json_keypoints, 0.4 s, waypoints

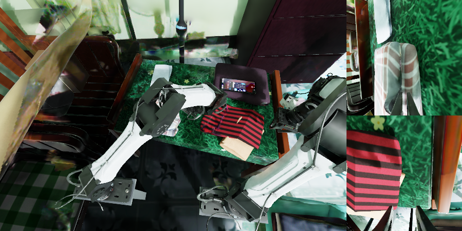R 288 -407 88, 3 17 -98, -22 -96 -17, 33. L 397 -11 49, 45 64 -62, -10 -66 -75, 8. Camera -17 -60 686, 48 10 -87, 11 -99 -5
{"right": {"points": [284.4, -427.4, 205.8, 293.6, -381.5, 92.2, 282.0, -432.2, 83.1]}, "left": {"points": [343.1, -87.4, 123.3, 396.0, -19.8, 38.3, 398.7, -1.5, 59.1]}}

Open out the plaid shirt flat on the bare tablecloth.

{"right": {"points": [284.4, -427.4, 205.8, 293.7, -381.1, 92.3, 281.9, -432.7, 83.0]}, "left": {"points": [343.0, -127.3, 141.3, 393.1, -63.2, 52.5, 395.4, -49.0, 66.4]}}
